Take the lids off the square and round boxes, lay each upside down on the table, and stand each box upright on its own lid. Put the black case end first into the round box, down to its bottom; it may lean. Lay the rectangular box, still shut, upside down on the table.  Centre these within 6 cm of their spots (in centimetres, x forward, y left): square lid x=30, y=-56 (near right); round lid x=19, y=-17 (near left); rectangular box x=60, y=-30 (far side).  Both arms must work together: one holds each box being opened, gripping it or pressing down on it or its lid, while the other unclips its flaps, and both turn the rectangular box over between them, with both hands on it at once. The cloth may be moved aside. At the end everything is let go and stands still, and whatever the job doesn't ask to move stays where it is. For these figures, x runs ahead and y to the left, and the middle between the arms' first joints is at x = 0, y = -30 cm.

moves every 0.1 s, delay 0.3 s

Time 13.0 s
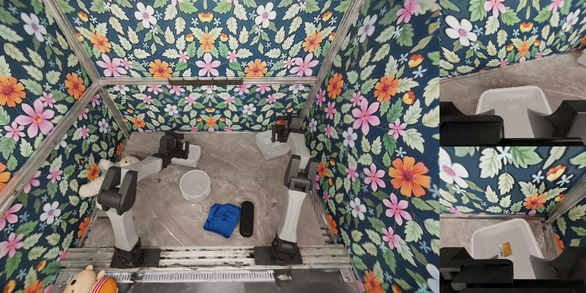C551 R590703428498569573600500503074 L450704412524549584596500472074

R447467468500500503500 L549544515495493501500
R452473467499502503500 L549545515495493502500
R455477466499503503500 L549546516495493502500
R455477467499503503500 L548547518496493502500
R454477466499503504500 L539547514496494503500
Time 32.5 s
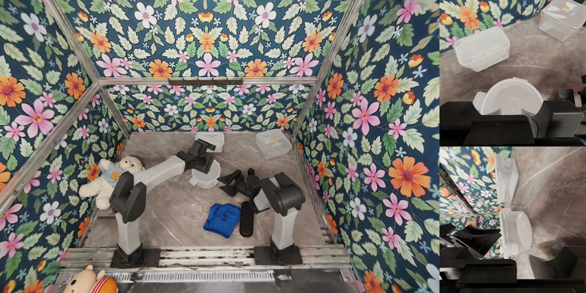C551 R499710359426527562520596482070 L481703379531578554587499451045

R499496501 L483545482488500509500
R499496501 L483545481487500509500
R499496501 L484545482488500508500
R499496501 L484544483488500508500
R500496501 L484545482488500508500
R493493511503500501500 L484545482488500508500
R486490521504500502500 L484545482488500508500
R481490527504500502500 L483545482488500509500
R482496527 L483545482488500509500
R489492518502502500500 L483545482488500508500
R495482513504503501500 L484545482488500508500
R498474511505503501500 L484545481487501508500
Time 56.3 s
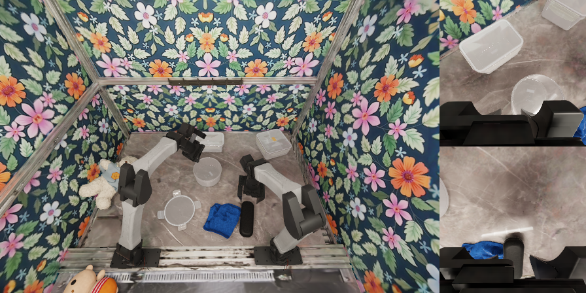C551 R536713333502600504599499484073 L467701392537586537578494437045

R500528500 L499531497497499501489
R500520500 L499520499498499500484
R500514501 L500512500499499500487
R507505503501505500500 L500509500499499500475
R514499505503510501500 L500508500499499500485
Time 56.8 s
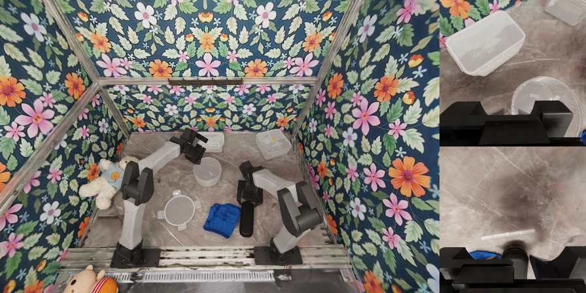C551 R535723333501600505599500484073 L468711393537586537577494437025

R519498502503517501500 L500508499499499500493
R522496503504523501500 L500508499
R519497503504523501500 L501495501500499499500
R516498502503522501500 L502481503502499498500
R508498502503514501500 L491469492502498498496
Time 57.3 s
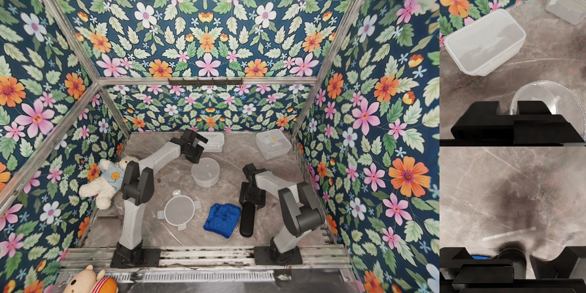C551 R540724331502600504596500471073 L468711393537585537577494437004

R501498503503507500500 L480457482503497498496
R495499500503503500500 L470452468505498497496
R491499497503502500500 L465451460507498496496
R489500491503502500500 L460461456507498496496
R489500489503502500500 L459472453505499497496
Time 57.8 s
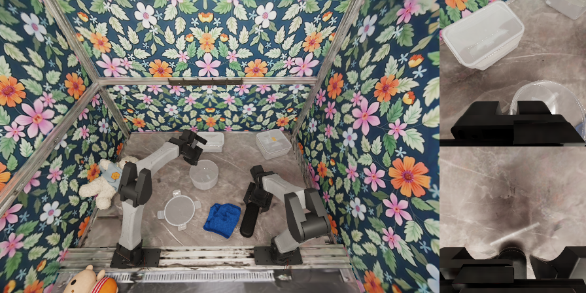C551 R543724329502600504590500455073 L465707385535587534578493437004

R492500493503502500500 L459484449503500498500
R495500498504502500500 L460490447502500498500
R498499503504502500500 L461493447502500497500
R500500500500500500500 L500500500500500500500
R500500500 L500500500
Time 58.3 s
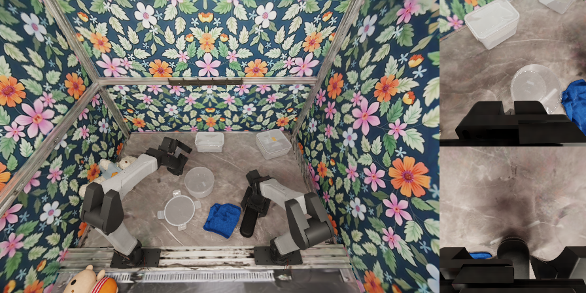C551 R539725323502600504589500455073 L448698363534586537579495439000

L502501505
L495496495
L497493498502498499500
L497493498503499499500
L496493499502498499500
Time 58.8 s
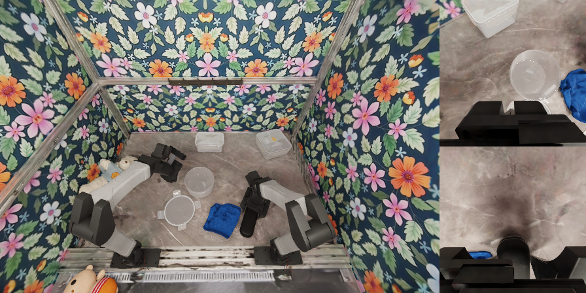C551 R538725323502600504589500455073 L445700359534587535579494439000

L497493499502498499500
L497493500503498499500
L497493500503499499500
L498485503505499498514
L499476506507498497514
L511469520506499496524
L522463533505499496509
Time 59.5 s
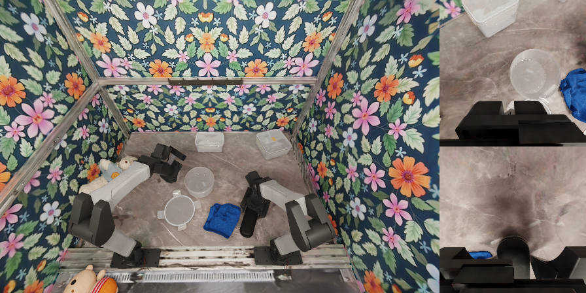C551 R538725323502600504589500455073 L445700358533587535579495439001

L537473552506499495521
L545492556504499495514
L531511538501498497509
L517518523501497497500
L505508511501497498500
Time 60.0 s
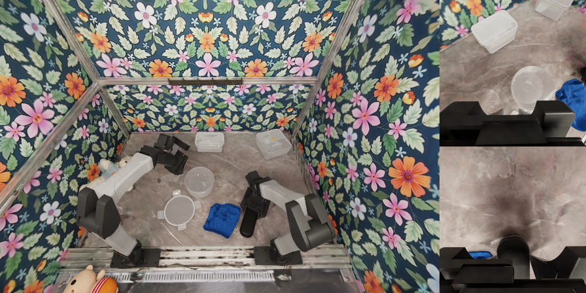C551 R538725323502600504589500455073 L454692371537584539577495437043

L502501506501497498500
L500506499498498500500
L500510496496498501500
L500510496496498501500
L500509496496498500500
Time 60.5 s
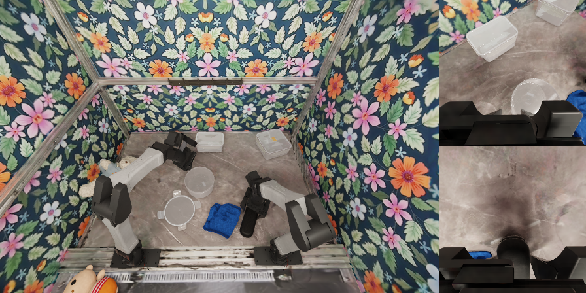C551 R538725323502600504589500455073 L458696376537584540578495437043

L500506498
L500505498
L500505498
L500505498
L500505498
L500505498
L500504498
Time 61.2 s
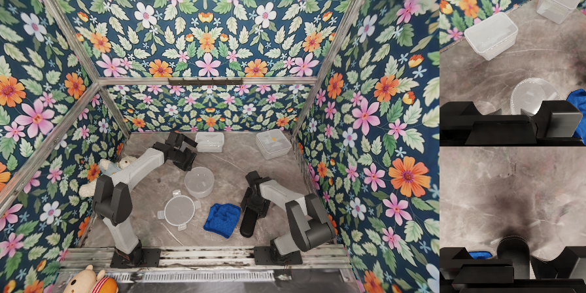C551 R538725322502600504589500455073 L458697376537585539578494438043

L499503499
L500501499
hold
hold
hold
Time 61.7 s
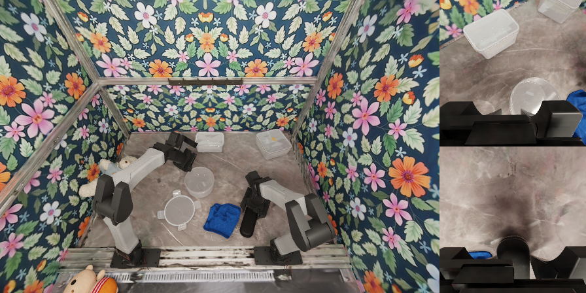C551 R538725322502600504589500455073 L458698376536585538579493439043

R498499506502497500500 L500513503
R497498512503492499500 L500525507
R497499511503493499495 L500533506
R498499510503495500495 L498533502
R499500506502498500460 L499524501500501500490
R499500505502499500460 L499517503501501500490
R500499505502500500460 L500509504501501500484
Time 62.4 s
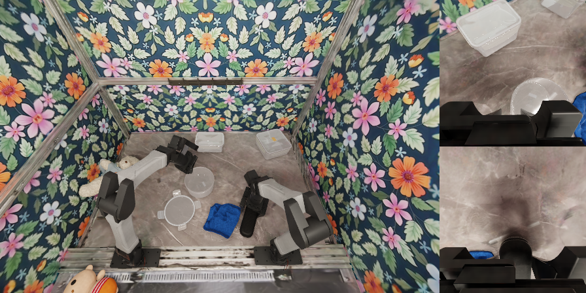C551 R538725324501600504592500460066 L458708376536586537579493439043

R500499505502500500460 L500504503501501500488
R500499505502500500460 L500500504502501499475
R500499505 L499499504502501499484
R500499505 L499499504502501500493
R500499505 L500498504502501500494
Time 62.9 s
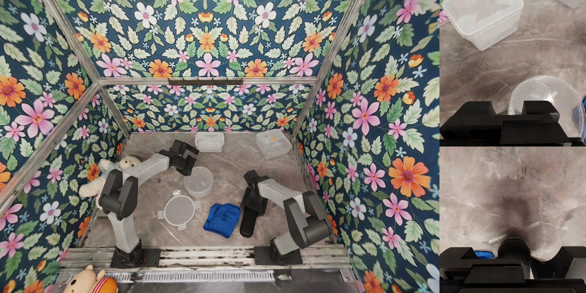C551 R538725324501600504592500461062 L458713376536586536579492439007

R500499505 L499499504502501500494
R500499504 L499498504502500499495
R500491504502500500490 L499498504
R500482504503500501490 L499498504
R499473504503500501490 L500483506504501499495
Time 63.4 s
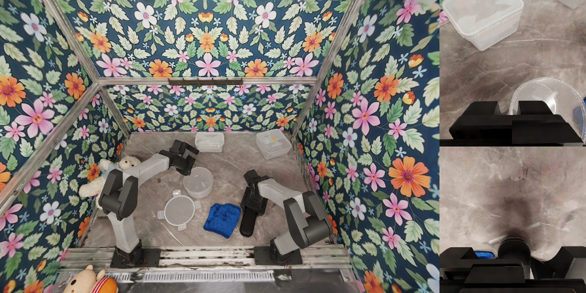C551 R537725324501600505592501461062 L458713376536586536579492439005

R498466504504499501490 L502468509507501497495
R497464506504499502490 L494460499506500498495
R496464505504498502490 L486452491505500498495
R492463504505496502490 L479446480507500497495
R487461503507494503490 L472447473509500497495
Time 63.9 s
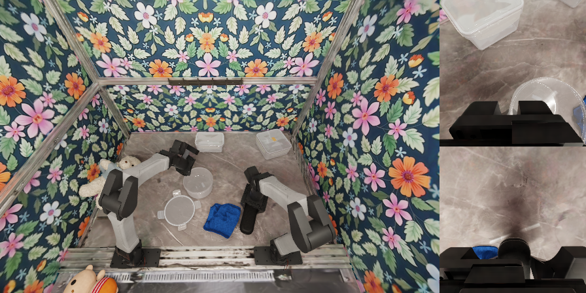C551 R537716326501600507592502462062 L457712374535588533579492440005

R483460503508492503490 L466459463508501497495
R482459503508492504490 L465471460506502497495
R479462502509491504490 L465480458505502498495
R476464501510490504490 L466484459505502498495
R473465500510489504490 L472488465506503498495
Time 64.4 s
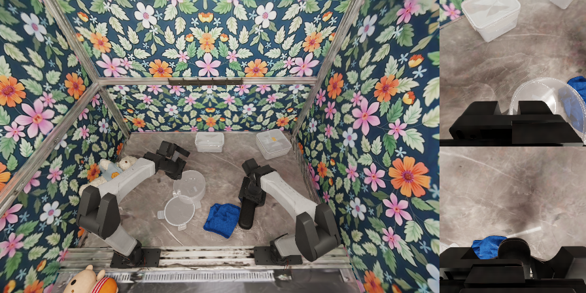C551 R532702328497599514595507470062 L446700359534587535580492441005

R474465499510489504490 L477491472507503498495
R471469501511489505490 L486494485507503498495
R469472502511488505490 L492495494507503497495
R468475502511487504490 L497506501505503498495
R466476503512487504490 L499515504504502498495
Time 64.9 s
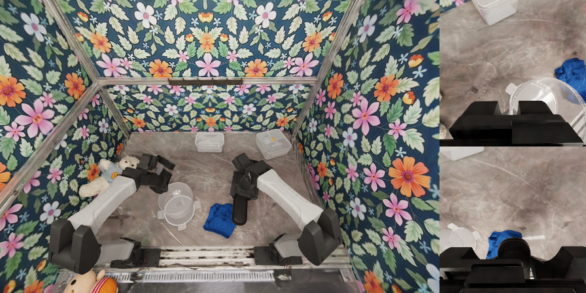C551 R520690330489596525598515488062 L434699343534587536581493441005

R466479503511487504490 L499518504503502499495
R466482502511486503490 L499518503
R466483502511486503490 L499514504
R465482501512486503490 L499510504502501499495
R465483501512486503490 L499504505503501498495
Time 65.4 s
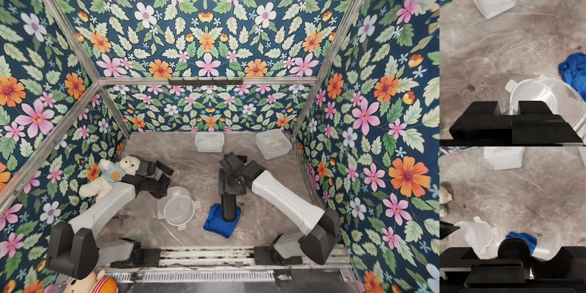C551 R505682331476590537597522510062 L434707342535586536580493440005

R465484501513486503490 L500499505503501498495
R465486502513485503490 L500492507504501498514
R465487501513485503490 L501487508505501498511
R465487501513485503490 L501484510506501498523
R465488500513485503490 L500483511506501498510
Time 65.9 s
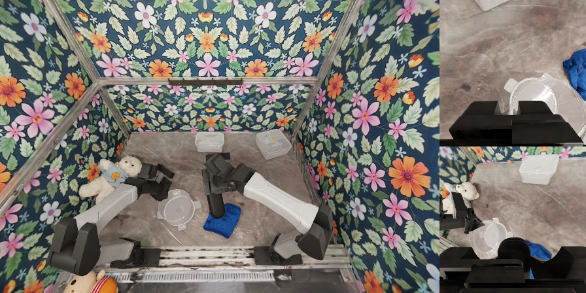C551 R489676332461580545591525534062 L434711342535587535580492440006

R464488501513484503490 L500473511507501498508
R464490500514484503490 L500464512508501498500
R464491500514484503490 L501449515510501498500
R464492498514484502490 L501439516511501498500
R463493499513484502490 L508440540507492482508
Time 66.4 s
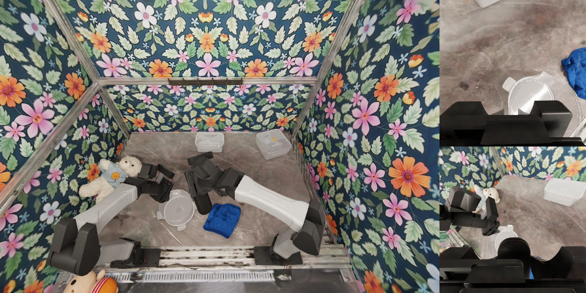C551 R472672333445568549579523557062 L433710340535588532580490440031

R462493498514483502490 L515445564502484467508
R462494498513483503490 L521458575493480455511
R463495496513482503490 L528467572487481448507
R465497495512483502490 L532470569482484445513
R468499494511484502490 L533467568479487444508
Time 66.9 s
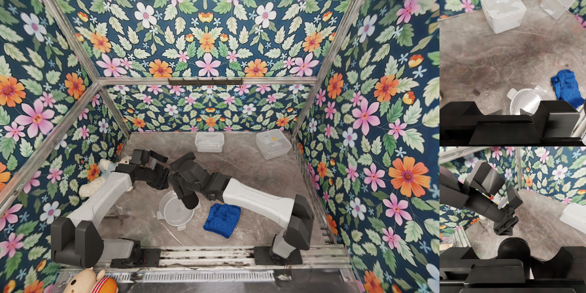C551 R457670335432554549565514575062 L434694356548578539583472453042

R469499493510484502490 L532468566476492446511
R470499494509485502490 L529469561474496449506
R479505493506488501490 L528474552474502455510
R487511492504490499490 L526478544474505461505
R492508493503492500490 L517479530481506471500
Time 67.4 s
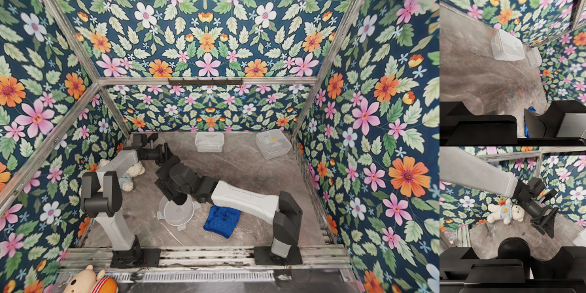C551 R444671335422545544550504586062 L445694387582544535552417482063

R492507494502494500490 L510480518487505480500
R496509493500495499490 L506478508494504488500
R498512493499496498490 L504479505498503493500
R500515492498496497490 L502484498499503496500
R503518491497497495490 L501490494499502498500
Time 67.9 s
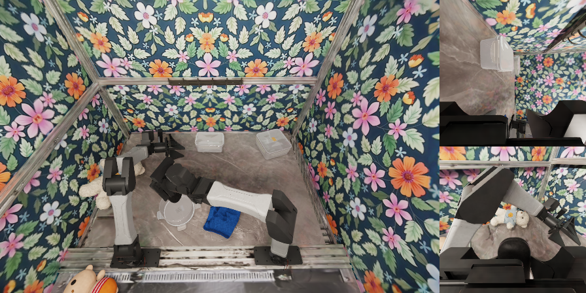C551 R439671336418540541544499590062 L451694400594520526520402503069

R503518491497497495490 L501492495
R503518491497497496490 L501492496
R502516492497497496490 L501491497
R502516492497497496490 L501490498
R502515492497498497490 L501489498503501500500
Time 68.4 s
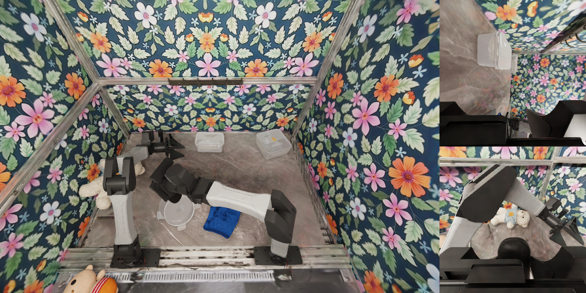C551 R439671335418541540544499590062 L451694399595519524517402508069

R502514492498498497490 L501489498503501500500
R502514492498498497490 L501489499504501500500
R502514492498498497490 L501488500505501500500
R503514493497498497490 L501489500505501500500
R503514493498498497490 L501489500504501500500
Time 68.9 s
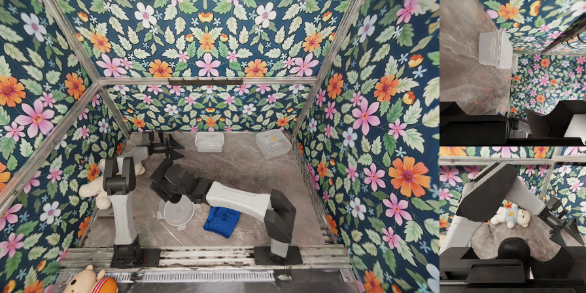C551 R439672335418541540543499590062 L451694398595519524517402510069

R503513494498498497490 L501489500504501500500
R503513494498498497490 L501488500505501500500
R503513494498498497490 L501488500505501500500
R503513494497498497490 L501488500505501500500
R503513494497498497490 L501488500505501500500
R502510494498498498490 L501488500505501500500
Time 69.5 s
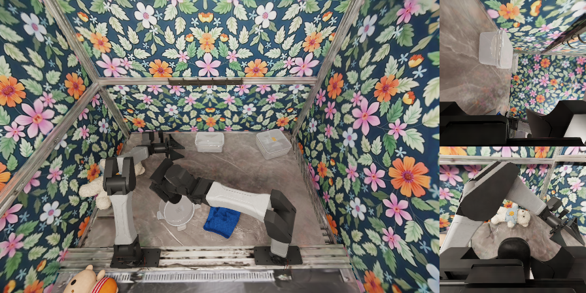C551 R439672335418541540543499590062 L451694398595519524517402510069

R502510494498498498490 L501488500505501500500
R502510495498499498490 L501488500505501500500
R502509495498499498490 L501488500505501500500
R502508495498499498490 L501489500505501500500
R502508495498499498490 L501489501504501500500
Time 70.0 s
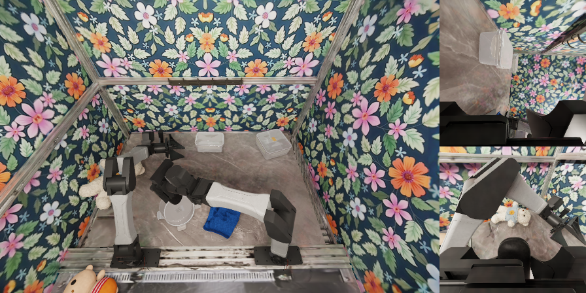C551 R439673334418542539543499590062 L451694398595519524517402510069

R501508495498499498490 L501489501504501500500
R502508495498499498490 L501489501504500500500
R502508495 L501489501505500500500
R502508495498499498490 L501489501504500500500
R502508495498499498490 L501489500503500500500
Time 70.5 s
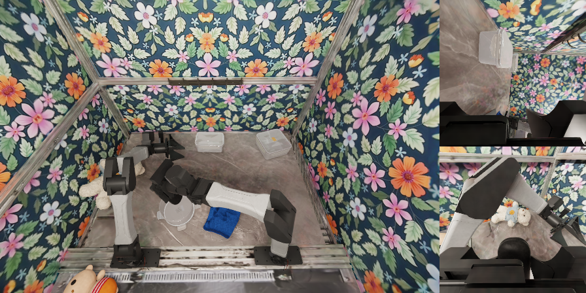C551 R439673334418542539543499590062 L451694398595519523517402510069

R502508495 L501490500503500500500
R503528492497498495490 L501490500503500500500
R504545491496498493490 L501490500503500500500
R503555492495498492490 L501490500503500500500
R502556494495499491490 L501490500503500500500
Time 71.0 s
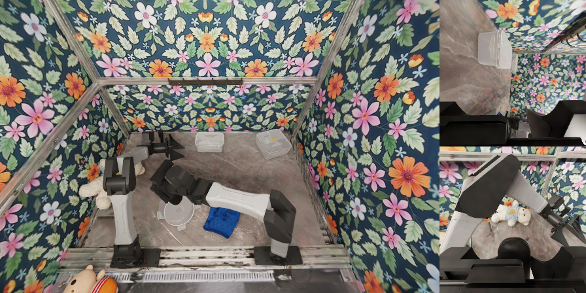C551 R440676334419544538542499591062 L451694398595519524517402509069

R499544497496499491490 L501490500
R495532500496499491490 L500492500
R494525501495500490490 L500496500
R490519503495500489490
R487509505496500490490
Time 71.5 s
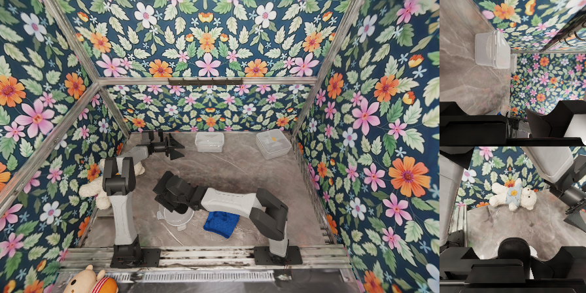C551 R443699331427559533540499591062 L451691398595518524517402506069

R486505506496500491490
R488500505498500495490
R489496504
R492494503
R492493503
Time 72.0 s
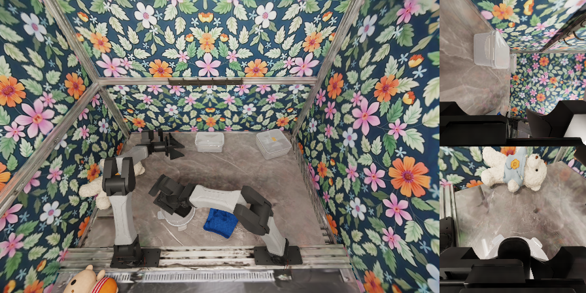C551 R442708331440576527540499592062 L451691398595518524517402506069

R493493503
R493493503501500502514
R493493503501500502514
R493493503501500502513
R493493503
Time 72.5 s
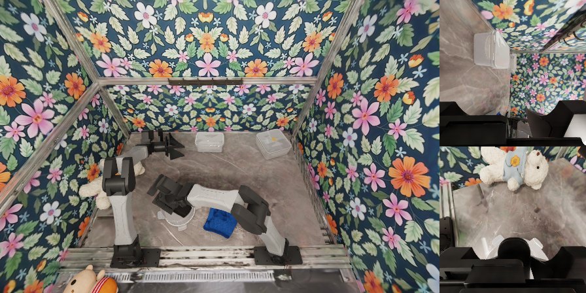C551 R442708331441576527540499592062 L451691398595518524517402506069

R493494503
R495496502
R497498501
R497499501
R497499501
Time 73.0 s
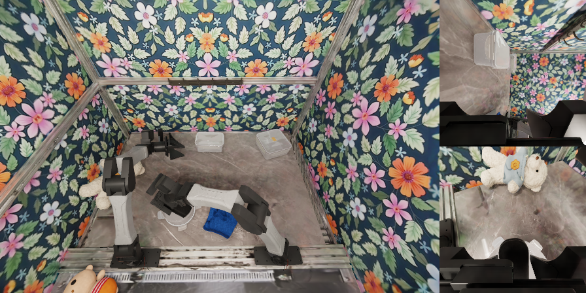C551 R441707331440575527540499592074 L451691398595518524517402506069

R497499501
R504488499500500502500
R511477496
R520468492
R528457489501500503500
R545445506502505504500
R560441525502510504500
R572451541502514504500
R578463553503517503500
